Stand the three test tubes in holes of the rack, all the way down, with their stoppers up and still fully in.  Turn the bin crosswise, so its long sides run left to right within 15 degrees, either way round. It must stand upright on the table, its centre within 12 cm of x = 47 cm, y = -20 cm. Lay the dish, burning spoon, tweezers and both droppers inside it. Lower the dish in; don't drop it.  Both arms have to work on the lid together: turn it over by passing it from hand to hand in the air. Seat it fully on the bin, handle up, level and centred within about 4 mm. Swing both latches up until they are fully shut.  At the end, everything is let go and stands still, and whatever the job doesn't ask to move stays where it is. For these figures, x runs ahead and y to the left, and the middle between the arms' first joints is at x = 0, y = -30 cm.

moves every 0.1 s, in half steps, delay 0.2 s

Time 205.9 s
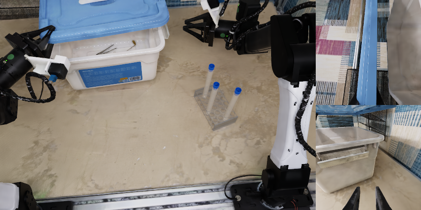C560 R517646410404508525525501597025 L433617373554494584503600505014

L494526500494498496490
L494520500492498495490
L494512500494498496490
L494510500494498496490
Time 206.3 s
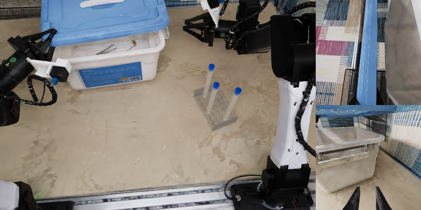C560 R517645410403508525525501597025 L433619373555494583503600505014

L494510500494498496490
L494514500492498495490
L494514502492498495490
L494512502492500495490
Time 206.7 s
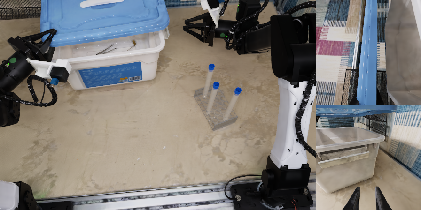C560 R517645410403508525525501597025 L433619373555493583503600506014

L496508502494500498490
L498508502494500498490
L500506500
L502506500
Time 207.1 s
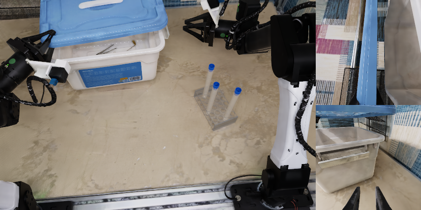C560 R517645410403508525525501597025 L432620373554494584504600505014

L502504500
hold
hold
hold
